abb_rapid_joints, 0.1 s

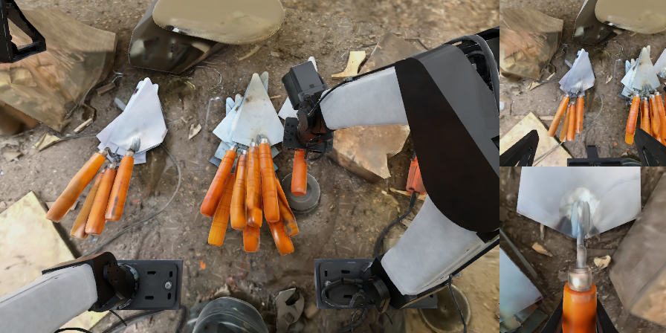R joints 21 112 48 -17 5 28, 302 -129 51, 17 -3 -98, -14 -99 1, 27. L joints 13 77 97 -85 7 11, 272 271 423, 44 -2 -90, 0 -100 2, 95. Camera 59 -4 667, 29 0 -96, -1 -100 0
T_ROB_R: MoveAbsJ [20.9,112.4,48.1,-17.2,5.3,28.2], vmax, fine, tool0;
T_ROB_R: g_MoveTo 27.5;
T_ROB_L: MoveAbsJ [13.3,77.0,97.2,-84.7,7.0,11.2], vmax, fine, tool0;
T_ROB_L: g_MoveTo 94.6;

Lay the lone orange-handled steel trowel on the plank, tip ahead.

T_ROB_R: MoveAbsJ [20.2,105.3,54.9,-30.1,5.3,28.1], vmax, fine, tool0;
T_ROB_R: g_MoveTo 0.0;
